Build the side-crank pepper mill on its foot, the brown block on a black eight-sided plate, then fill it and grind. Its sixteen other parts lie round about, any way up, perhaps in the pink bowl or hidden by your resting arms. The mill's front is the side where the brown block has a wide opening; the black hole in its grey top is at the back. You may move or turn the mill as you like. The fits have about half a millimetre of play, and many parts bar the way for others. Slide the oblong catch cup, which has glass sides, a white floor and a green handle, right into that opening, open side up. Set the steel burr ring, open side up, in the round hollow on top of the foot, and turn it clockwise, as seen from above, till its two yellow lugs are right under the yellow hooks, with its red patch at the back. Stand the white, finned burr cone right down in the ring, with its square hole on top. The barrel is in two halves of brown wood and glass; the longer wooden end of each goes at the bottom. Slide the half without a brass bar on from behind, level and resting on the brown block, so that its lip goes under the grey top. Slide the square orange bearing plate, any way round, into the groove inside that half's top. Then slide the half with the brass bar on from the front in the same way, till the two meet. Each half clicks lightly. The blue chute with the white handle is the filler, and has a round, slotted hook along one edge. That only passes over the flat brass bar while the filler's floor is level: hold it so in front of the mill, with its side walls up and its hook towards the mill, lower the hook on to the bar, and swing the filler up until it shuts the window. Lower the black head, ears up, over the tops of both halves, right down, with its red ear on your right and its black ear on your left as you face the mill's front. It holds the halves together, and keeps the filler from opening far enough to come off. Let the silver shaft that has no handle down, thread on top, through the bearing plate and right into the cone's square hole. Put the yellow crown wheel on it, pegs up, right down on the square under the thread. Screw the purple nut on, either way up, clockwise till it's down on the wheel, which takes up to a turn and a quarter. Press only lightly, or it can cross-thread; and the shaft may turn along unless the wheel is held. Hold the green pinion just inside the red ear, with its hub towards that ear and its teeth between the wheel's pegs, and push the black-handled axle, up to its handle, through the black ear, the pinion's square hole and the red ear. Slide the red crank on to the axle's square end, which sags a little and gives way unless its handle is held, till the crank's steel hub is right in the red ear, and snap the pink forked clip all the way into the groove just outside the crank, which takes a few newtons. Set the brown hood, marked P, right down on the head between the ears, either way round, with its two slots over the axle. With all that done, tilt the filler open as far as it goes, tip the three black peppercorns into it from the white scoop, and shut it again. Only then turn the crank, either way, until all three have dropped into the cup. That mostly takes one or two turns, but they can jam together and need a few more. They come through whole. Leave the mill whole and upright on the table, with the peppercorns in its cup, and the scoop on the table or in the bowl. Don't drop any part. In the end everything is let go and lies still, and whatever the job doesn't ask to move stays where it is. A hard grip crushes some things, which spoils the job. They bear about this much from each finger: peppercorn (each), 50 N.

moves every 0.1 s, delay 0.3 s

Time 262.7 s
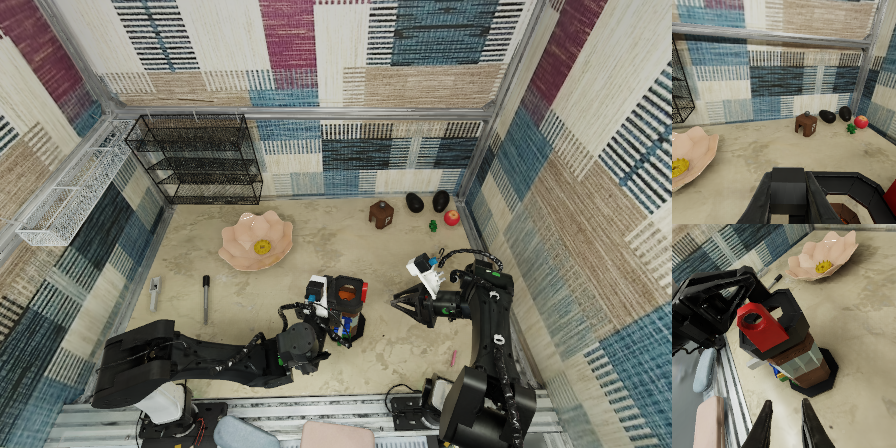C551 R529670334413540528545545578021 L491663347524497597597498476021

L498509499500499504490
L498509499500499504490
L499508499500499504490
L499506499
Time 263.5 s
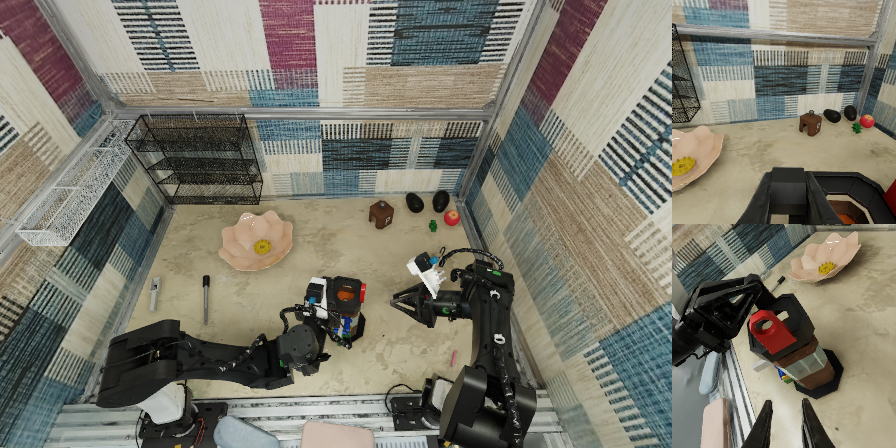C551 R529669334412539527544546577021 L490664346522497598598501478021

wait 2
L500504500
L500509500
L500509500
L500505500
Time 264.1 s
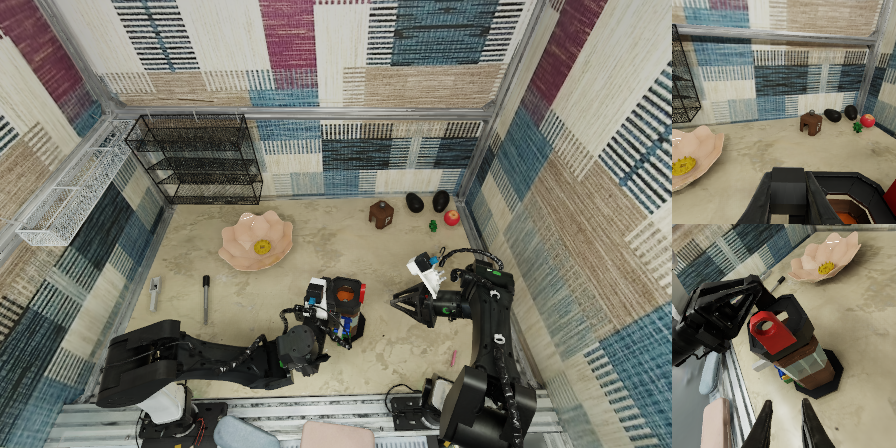C551 R529669334412539527544546577021 L490665346522497598598501478021

hold
L500497500
L500498500
L500498500
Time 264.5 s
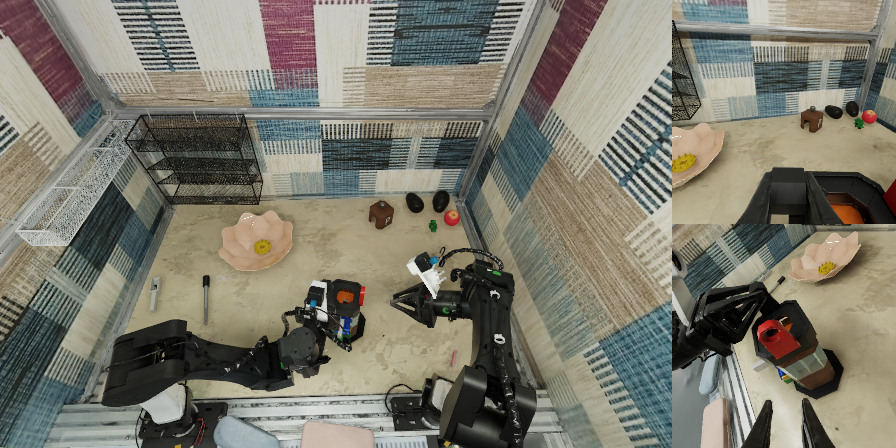C551 R529669334412539527544546577021 L490667346522498598598502478021

hold
hold
hold
L500501500
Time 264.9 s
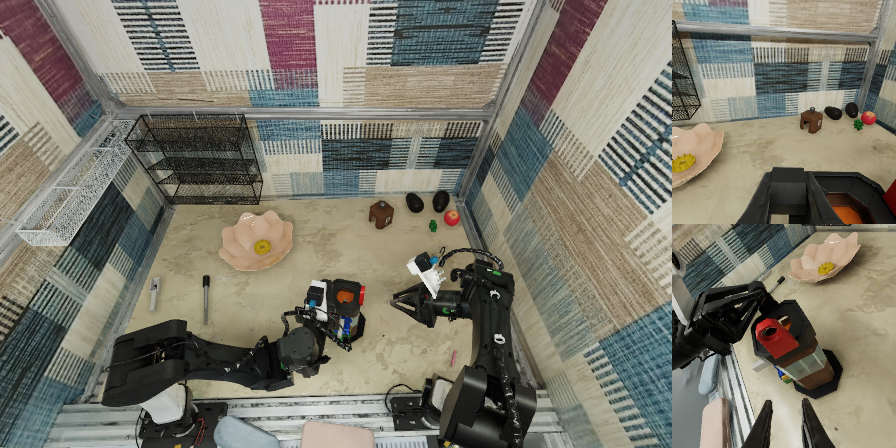C551 R529669334412539527544546577021 L490667346522497598598501478021

L500502500499499499490
L500505500
L500508500
L501512500
L501515500
L500516499
L499516499
L500514499
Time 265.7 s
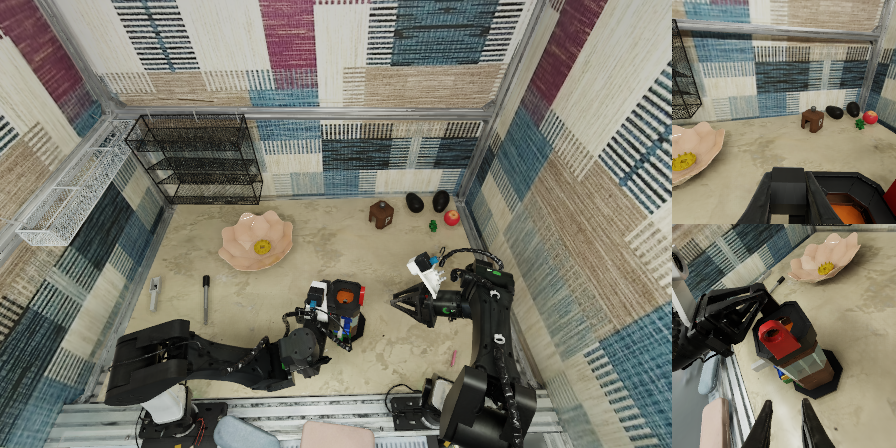C551 R529669334412539527544546577021 L490669346521498598598501479021

L500513500
L501513500499501503490
L501513500499501504490
L501512500499501504490
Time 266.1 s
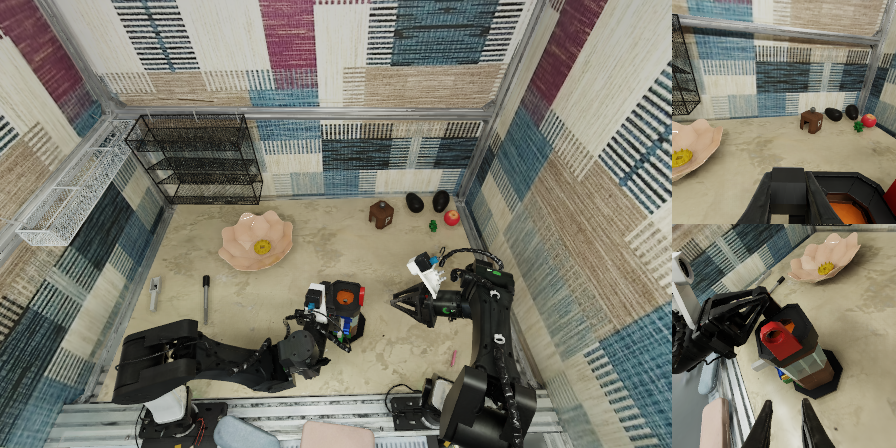C551 R529669334412539527544546577021 L490670346520496598598498480021

L501512500499501505490
L501512500498501505490
L501512500498501505490
L501511500498501505490
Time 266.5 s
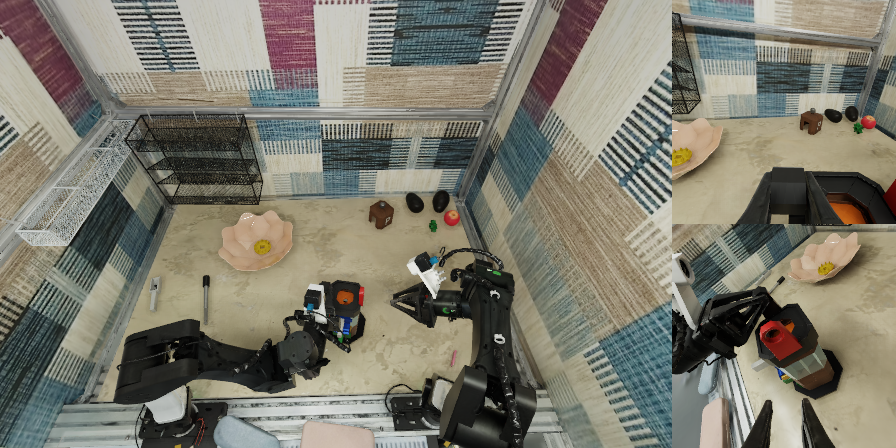C551 R529669334412539527544546577021 L490670346520495598598496480021

L501509500499500505490
L501508500499500505490
L501507500499500504490
L501507500499500504490
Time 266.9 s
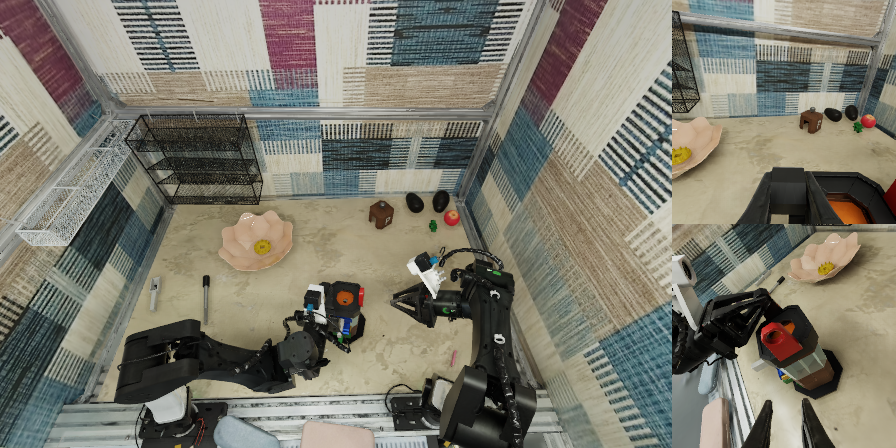C551 R529669334412539527544546577021 L490671346520496598598496479021

L501507500499500504490
L501507500499500504490
L501507500499500504490
L501507500499500504490
L501507500499500504490
L501507500499500504490
L501507500499500504490
L501507500499500504490
L501504500499500504490
L501501500499500504490
L501496500499500504490
L501491500499500505490
L501488500500500504490
L500484500
L499481500
L499480499
L498481499
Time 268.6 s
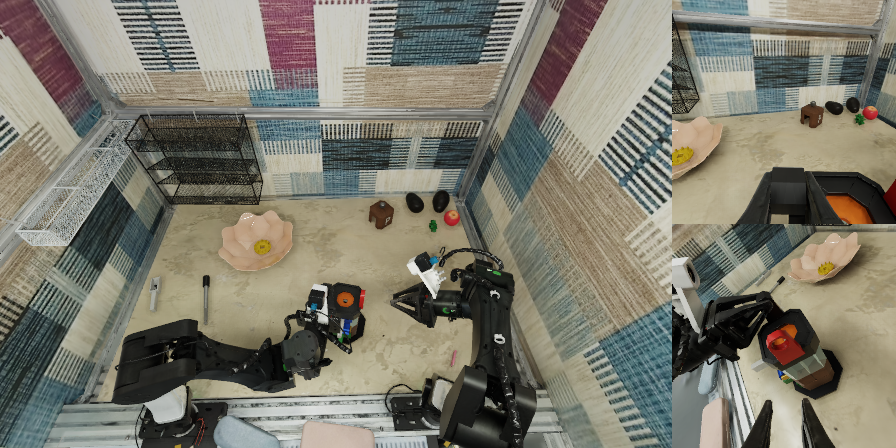C551 R529669334412539527544546577021 L491672346521499598598501479021

L498481499
L498481499
L498481499
L498482499502499497490
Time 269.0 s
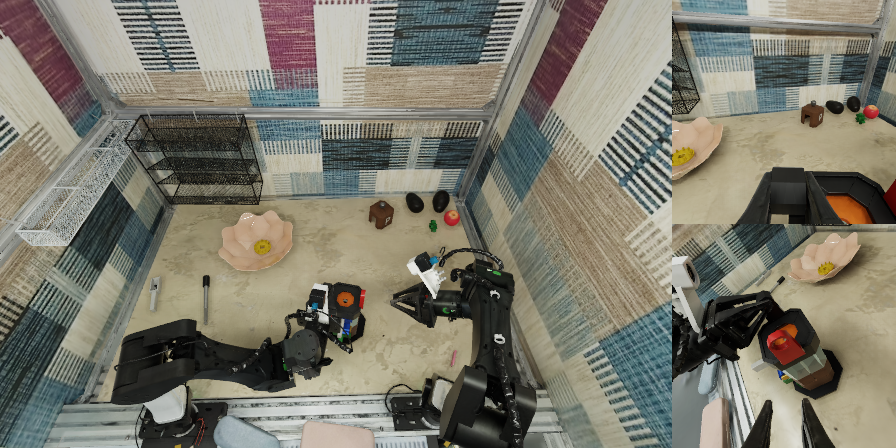C551 R529669334412539527544546577021 L491672347521499598598502479021

L498484499502500497490
L498485499501499496490
L498486499501499495490
L497487500501499494490
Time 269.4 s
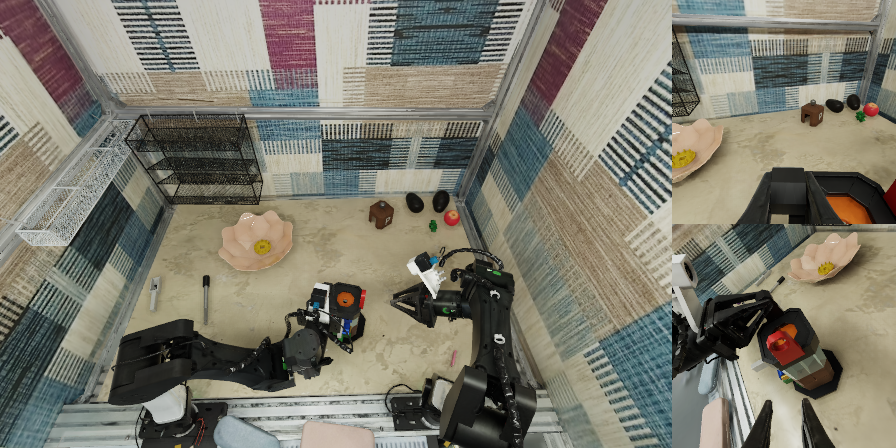C551 R529669334412539527544546577021 L491671346522500598597505478021

L497488500501499493490
L498488501501498493490
L498489501501498492490
L498489501501499493490
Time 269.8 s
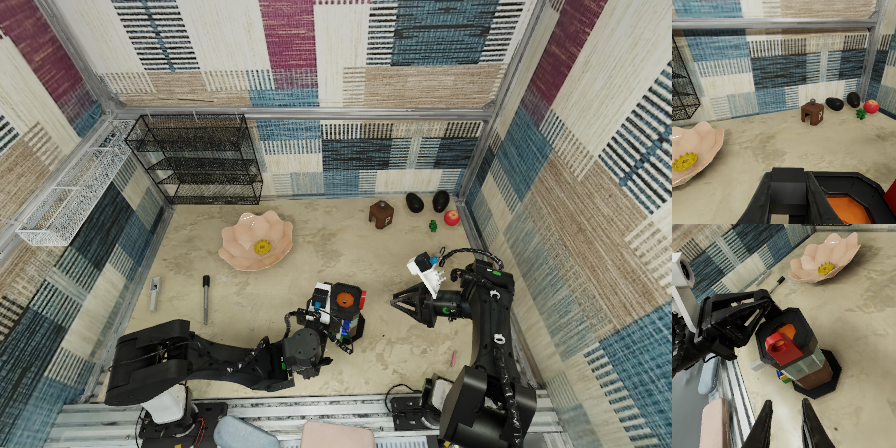C551 R529669334412539527544546577021 L491670346523501597597508477021

L498490501501499493490
L500495501501500495490
L503502501
L505508501
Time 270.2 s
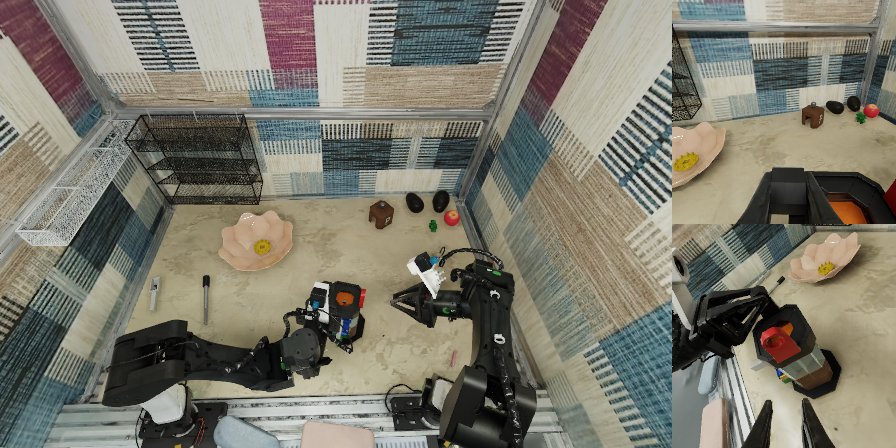C551 R529669334412539527544546577021 L490667346521498598598503479021

L505510501499502503490
L504510501499502504490
L504510501499501504490
L504509501499501504490
